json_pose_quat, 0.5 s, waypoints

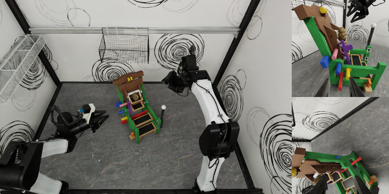R 481 -170 275, 53 48 -69, -18 -74 -65, 44. L 346 144 190, 55 -83 -5, -83 -55 1, 33. Camera -125 -53 897, 64 -1 -77, -1 -100 1
{"right": {"position": [0.481, -0.170, 0.275], "rotation": [0.313, -0.903, 0.180, -0.234], "gripper": 0.044}, "left": {"position": [0.346, 0.144, 0.190], "rotation": [0.329, 0.639, -0.339, 0.607], "gripper": 0.033}}

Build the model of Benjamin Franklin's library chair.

{"right": {"position": [0.501, -0.182, 0.252], "rotation": [0.366, -0.880, 0.223, -0.204]}, "left": {"rotation": [0.330, 0.640, -0.339, 0.606], "gripper": 0.034}}
